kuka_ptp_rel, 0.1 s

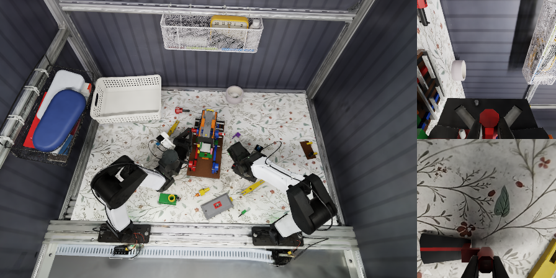R joints 32 89 48 -40 18 61, 262 -197 33, 29 -18 -94, -51 -86 1, 15. L joints -40 106 34 73 -22 -88, 389 62 153, 95 -30 1, -1 0 100, 16. Camera -100 -15 981, 48 -1 -88, 2 -100 2

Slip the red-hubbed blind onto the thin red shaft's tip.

R: PTP_REL {A1 -0.33, A2 -0.88, A3 2.32, A4 -2.59, A5 -0.52, A6 -0.42}
R: GRIP(0.0)
L: GRIP(0.0)
